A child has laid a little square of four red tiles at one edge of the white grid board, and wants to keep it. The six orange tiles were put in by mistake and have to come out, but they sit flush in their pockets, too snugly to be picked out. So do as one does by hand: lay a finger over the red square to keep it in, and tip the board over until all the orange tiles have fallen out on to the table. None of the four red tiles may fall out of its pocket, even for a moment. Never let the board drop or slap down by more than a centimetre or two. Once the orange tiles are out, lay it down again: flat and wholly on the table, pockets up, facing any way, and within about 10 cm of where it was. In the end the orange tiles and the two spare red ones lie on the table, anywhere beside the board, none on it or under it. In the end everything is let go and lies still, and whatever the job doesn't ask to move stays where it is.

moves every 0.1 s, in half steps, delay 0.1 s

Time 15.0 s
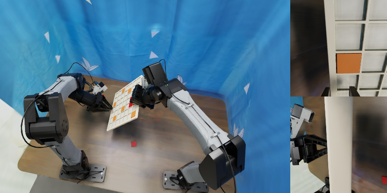C558 R488658340439576523576564491007 L462684346577563491563423497024

R510498495509494487494 L458466505507500511505
R527508492516492473494 L437446513515498519505
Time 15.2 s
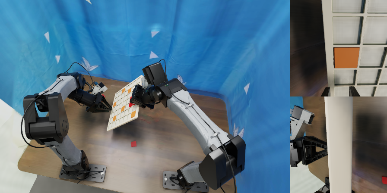C558 R488658340439576523576564491007 L461682344577563490563423498025

R555514488524490450494 L433436515526496530519
R575514490533486434494 L437432513533494537517
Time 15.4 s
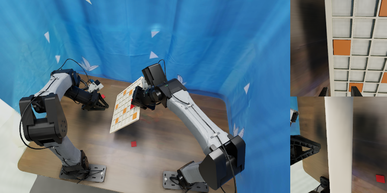C558 R490660338444580522581558493007 L456677345575566493566425497033

R591506493538482423494 L443432508533490543523
R600496502542478419494 L446432504530484547516
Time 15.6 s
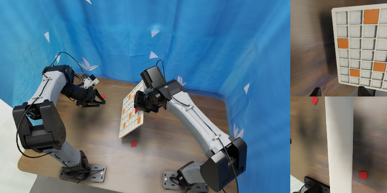C558 R496663335457587523590544499007 L453671346569573502572432489049

R608486506539474415494 L450432504526476546522
R612478511537472413494 L452430504525472544516
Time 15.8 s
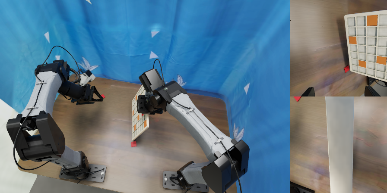C558 R503664333473593527596526508007 L449664346560579512580441484064

R611468513533470410494 L456428505523470540521
R611460515529468410494 L458426505521468536515
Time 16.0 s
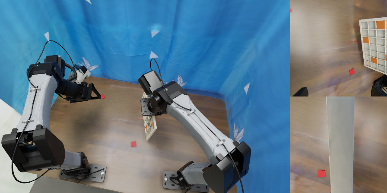C558 R513664332495595531598499519007 L445656346549584525587454485083

R609448517527466410494 L466422503516472529509
R607440518523466410494 L470420504512474523500
